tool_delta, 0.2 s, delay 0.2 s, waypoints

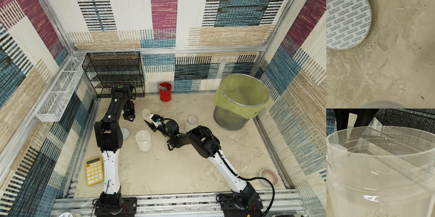R -114 826 581, -79 -9 61, 61 -24 76, 54. L -220 795 570, 0 100 7, -22 -7 97, 55. Camera 905, -2 78 62, 100 2 0

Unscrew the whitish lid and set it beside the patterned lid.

R500500500499500500459 L498506567507502499459
